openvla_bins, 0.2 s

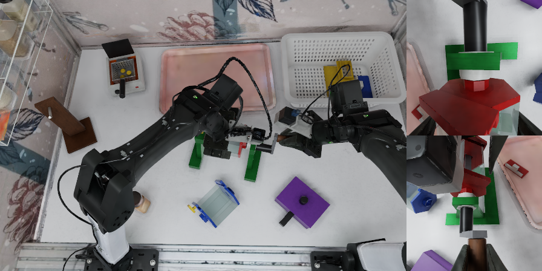R 212 8 789, -64 14 75, 24 -89 38, 21. L 72 9 838, 38 29 88, -23 95 -21, 87. Camera 905, -8 -40 -91

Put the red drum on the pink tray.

128 128 128 128 128 128 0 128 128 128 128 128 128 237
